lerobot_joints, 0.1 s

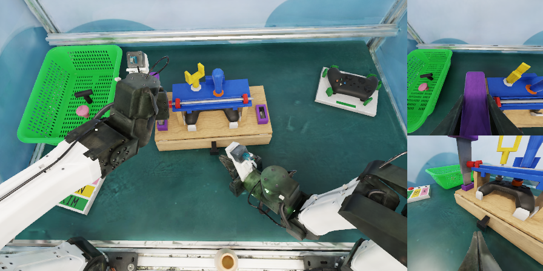R joints 50 101 17 68 4 2, 261 -15 80, 67 69 -27, 71 -70 0, 0. L joints -34 78 56 -12 -32 -18, 378 164 229, 89 6 -46, 6 -100 -2, 36. Camera 2 6 708, 47 5 -88, 2 -100 -5
{"right_j1.pos": 49.7, "right_j2.pos": 100.8, "right_j3.pos": 17.4, "right_j4.pos": 68.0, "right_j5.pos": 3.8, "right_j6.pos": 1.5, "right_grip.pos": 0, "left_j1.pos": -33.6, "left_j2.pos": 77.7, "left_j3.pos": 56.5, "left_j4.pos": -12.1, "left_j5.pos": -32.4, "left_j6.pos": -18.0, "left_grip.pos": 40}

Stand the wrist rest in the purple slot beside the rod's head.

{"right_j1.pos": 49.7, "right_j2.pos": 100.8, "right_j3.pos": 17.4, "right_j4.pos": 68.0, "right_j5.pos": 3.8, "right_j6.pos": 1.5, "right_grip.pos": 0, "left_j1.pos": -34.0, "left_j2.pos": 78.4, "left_j3.pos": 53.6, "left_j4.pos": -8.5, "left_j5.pos": -33.0, "left_j6.pos": -18.8, "left_grip.pos": 38}
